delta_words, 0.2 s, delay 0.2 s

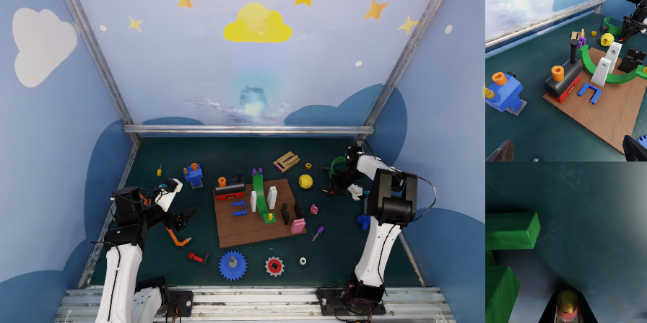R 395 864 553, -24 96 10, -35 1 -94, 17. L -177 671 388, 60 43 67, 74 0 -67, 95. Camera 879, 1 77 64, 100 -2 0

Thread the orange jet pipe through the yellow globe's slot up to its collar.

R up 12 near 8 tipnear 2 ccw 1 open 14 L right 0 tipaway 0
